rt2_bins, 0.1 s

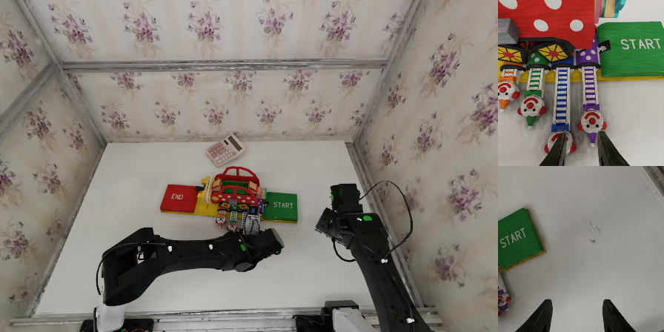R 241 -318 154, 44 -10 -89, -50 -86 -15, 50. L 267 -80 66, 72 -10 -69, -14 -99 0, 30. Camera -126 -59 878, 65 -2 -76, -2 -100 1

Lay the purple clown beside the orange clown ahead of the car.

0 127 126 128 128 129 128 120 128 126 127 128 127 127 174
